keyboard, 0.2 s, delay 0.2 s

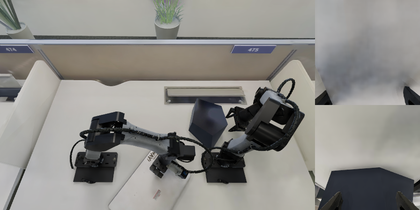R 369 763 348, -41 91 1, -2 0 -100, 73. L 19 810 152, -13 99 -11, -57 -17 -80, 93. Camera 831, 0 86 52, 100 0 0

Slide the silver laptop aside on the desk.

R> x1 L> a4 r1 s7
